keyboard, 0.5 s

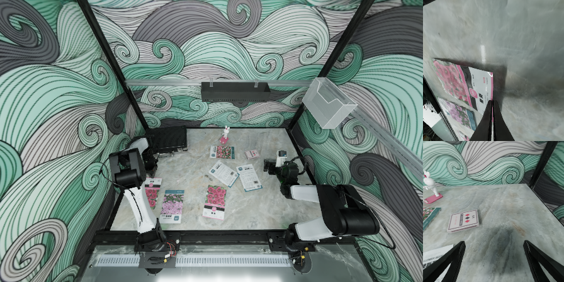R 374 715 441, 4 41 91, 100 -1 -4, 90. L -353 764 369, -3 93 -37, 1 37 93, 1. Camera 795, 0 77 64, 100 0 0

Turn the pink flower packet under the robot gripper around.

L> a1 f1 s1 x1
